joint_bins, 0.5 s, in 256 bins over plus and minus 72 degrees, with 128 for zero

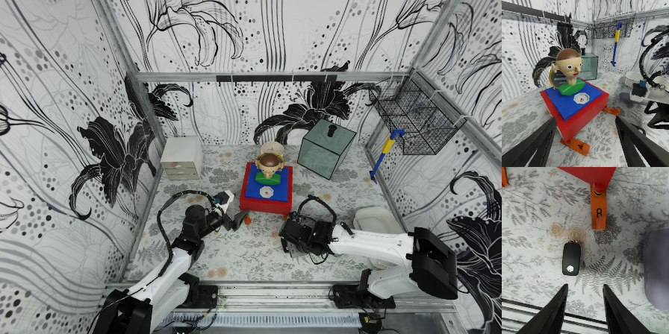R joints 63 82 48 -45 13 46, 159 -88 69, 30 5 -95, 26 -97 3, 51. L joints -19 52 15 29 31 3, 262 128 204, 64 -76 -13, -76 -65 0, 79. Camera -137 80 901, 63 1 -77, 0 -100 -1

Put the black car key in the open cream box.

134 132 129 130 133 136 134 128 128 128 128 128 128 215
